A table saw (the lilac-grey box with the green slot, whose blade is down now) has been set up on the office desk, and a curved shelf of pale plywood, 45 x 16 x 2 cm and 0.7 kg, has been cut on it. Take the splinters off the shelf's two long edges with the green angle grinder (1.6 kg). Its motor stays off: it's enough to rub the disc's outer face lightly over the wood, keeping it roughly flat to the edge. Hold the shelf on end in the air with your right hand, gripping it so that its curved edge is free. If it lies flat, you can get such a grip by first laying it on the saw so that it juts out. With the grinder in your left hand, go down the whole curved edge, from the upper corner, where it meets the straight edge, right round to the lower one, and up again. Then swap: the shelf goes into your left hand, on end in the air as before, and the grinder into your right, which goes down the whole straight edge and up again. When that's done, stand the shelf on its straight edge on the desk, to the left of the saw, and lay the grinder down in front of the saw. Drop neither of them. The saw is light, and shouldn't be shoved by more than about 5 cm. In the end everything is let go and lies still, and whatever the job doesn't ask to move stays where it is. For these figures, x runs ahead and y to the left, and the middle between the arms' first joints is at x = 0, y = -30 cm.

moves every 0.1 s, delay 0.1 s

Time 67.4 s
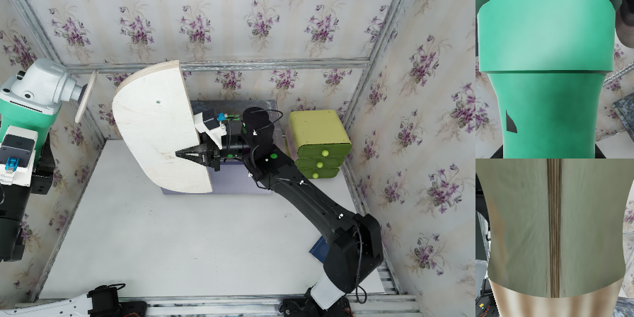C550 R466610348401496488489489599021 L413573324491474596576561523056

hold
hold
hold
hold
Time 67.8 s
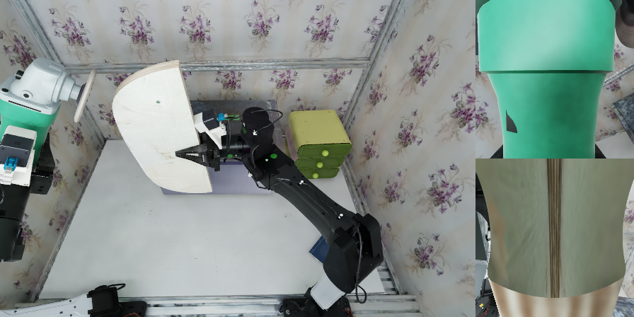C550 R466610348401496488489489599021 L413573324491474596576560523056

L496501497
R499500498 L491503495499501501490
R504502499500499499490 L487509499497496496490
R509505500499498499490 L484514504495491490490
